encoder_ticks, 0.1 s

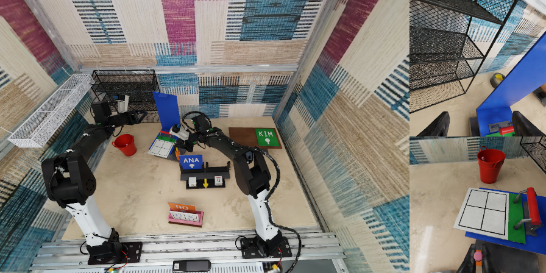R joints 29 127 105 -23 -47 -35, 430 78 145, 7 87 -48, 100 -9 -1, 8. L joints 7 115 96 -6 43 -7, 571 263 239, 74 -59 -31, -47 -79 39, 75. Camera -66 -59 784, 65 -1 -76, -3 -100 -1
2380,3494,3241,1789,1517,1651,8,2130,3361,3144,1977,2541,1969,75

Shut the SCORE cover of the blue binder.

2375,3495,3217,1814,1518,1647,6,2122,3462,3288,2142,2800,2047,79
